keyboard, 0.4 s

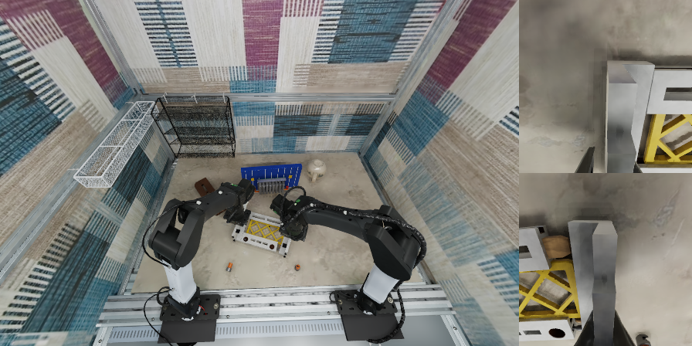R 120 756 275, 0 100 1, 92 1 -38, 10. L -103 770 340, -2 100 -2, 96 1 -28, 25. Camera 799, -1 77 63, 100 1 0

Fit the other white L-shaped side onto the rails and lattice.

R> a3 w3 q2 j1 x10 L> x1
